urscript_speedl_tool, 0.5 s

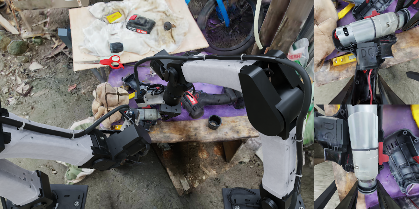R 25 666 413, -21 98 1, 0 -1 100, 34. L -84 680 317, 16 78 60, 96 2 -29, 43. Camera 703, 0 83 56, 100 0 0

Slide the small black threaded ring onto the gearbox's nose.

speedl(in_tool([-0.003, 0.006, -0.006, 0.00, 0.13, 0.01]), a=5) # right
rq_move(255) # right
speedl(in_tool([0.000, 0.000, 0.000, 0.00, 0.00, 0.00]), a=5) # left
rq_move(255) # left
